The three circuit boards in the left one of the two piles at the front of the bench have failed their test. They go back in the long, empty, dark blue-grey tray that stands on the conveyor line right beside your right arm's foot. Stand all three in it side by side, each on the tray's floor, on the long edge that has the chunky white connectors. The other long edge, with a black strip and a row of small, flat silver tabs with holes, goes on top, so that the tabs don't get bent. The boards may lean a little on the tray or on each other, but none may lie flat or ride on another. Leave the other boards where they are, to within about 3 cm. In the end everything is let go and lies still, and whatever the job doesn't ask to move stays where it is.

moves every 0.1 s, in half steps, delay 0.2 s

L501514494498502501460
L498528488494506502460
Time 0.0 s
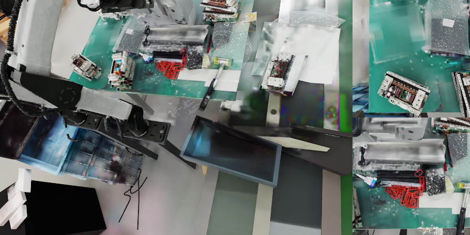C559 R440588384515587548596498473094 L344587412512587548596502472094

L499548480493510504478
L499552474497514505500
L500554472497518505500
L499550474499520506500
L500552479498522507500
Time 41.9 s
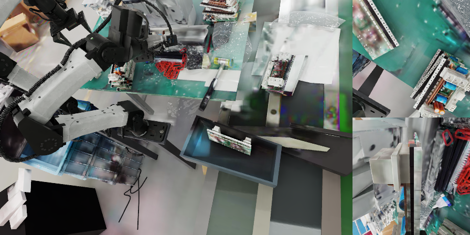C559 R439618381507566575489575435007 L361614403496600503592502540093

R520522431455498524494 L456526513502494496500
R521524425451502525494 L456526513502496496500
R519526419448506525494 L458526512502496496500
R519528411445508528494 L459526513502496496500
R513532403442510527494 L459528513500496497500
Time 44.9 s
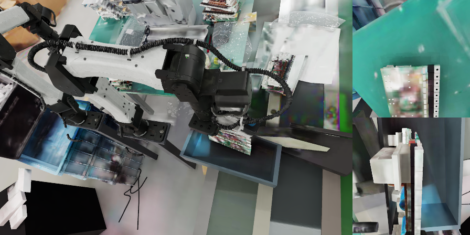C559 R485633300506600493454497411007 L322644416498600501567500574094

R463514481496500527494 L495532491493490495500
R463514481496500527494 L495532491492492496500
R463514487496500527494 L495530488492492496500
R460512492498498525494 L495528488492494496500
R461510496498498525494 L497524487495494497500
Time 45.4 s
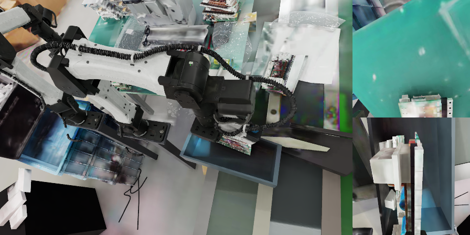C559 R486633297506600492454496411007 L321645417498600501565500576094

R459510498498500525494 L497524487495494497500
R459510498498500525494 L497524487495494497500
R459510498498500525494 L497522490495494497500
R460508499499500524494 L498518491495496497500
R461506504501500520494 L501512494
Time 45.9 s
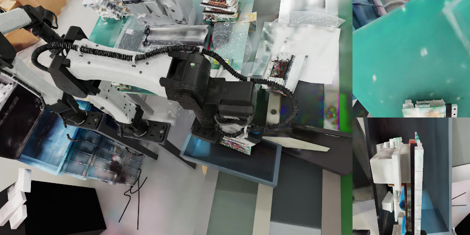C559 R486634296505599491454494411007 L321647416498600500564501577094

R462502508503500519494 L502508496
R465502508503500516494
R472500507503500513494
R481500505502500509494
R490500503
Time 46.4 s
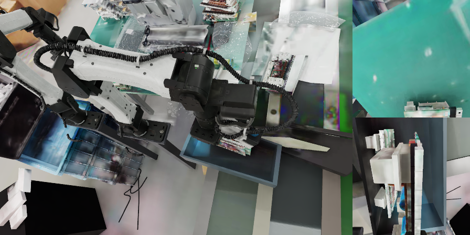C559 R483635295498599490455490411007 L321648415500600499563501578094

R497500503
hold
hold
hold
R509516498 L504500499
